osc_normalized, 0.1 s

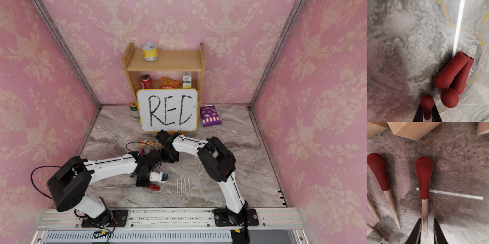R 280 33 16, 2 26 -97, -1 -97 -26, 16. L 162 132 16, -3 2 -100, -100 1 3, 11. Camera -122 -64 874, 63 0 -78, -1 -100 -1

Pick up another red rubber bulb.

[-0.050, -0.046, 0.037, -0.017, 0.008, 0.003, 0.68, 0.009, 0.001, 0.039, -0.048, 0.030, 0.076, 0.83]
